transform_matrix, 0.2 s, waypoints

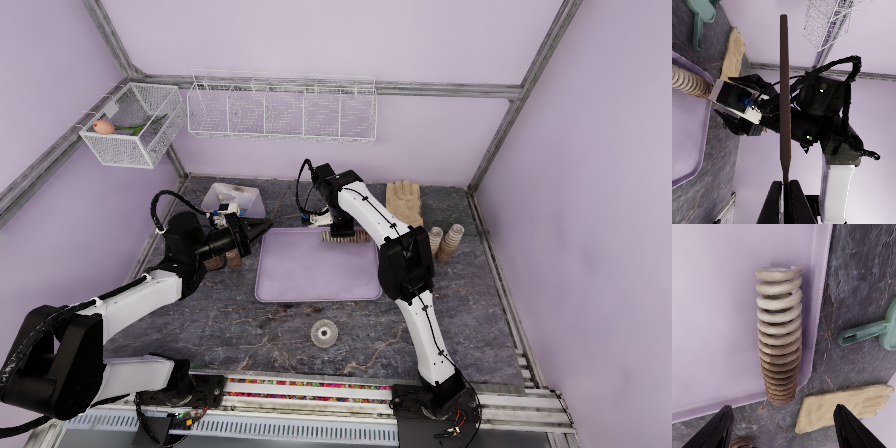R 447 -76 109, 28 -13 -95, 96 7 27, 69. L 338 122 243, 56 -83 -8, 11 -2 99, 5. Camera -107 -62 824, 62 1 -79, 4 -100 1
right matrix: -0.031 0.960 0.280 0.447 0.989 0.070 -0.130 -0.076 -0.144 0.273 -0.951 0.109; gripper: 0.069
left matrix: 0.822 0.107 0.560 0.338 0.565 -0.019 -0.825 0.122 -0.078 0.994 -0.076 0.243; gripper: 0.005

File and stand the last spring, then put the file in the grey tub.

right matrix: -0.029 0.967 0.252 0.443 0.995 0.053 -0.087 -0.065 -0.097 0.248 -0.964 0.101
left matrix: 0.821 0.111 0.560 0.339 0.565 -0.016 -0.825 0.122 -0.083 0.994 -0.076 0.242; gripper: 0.000
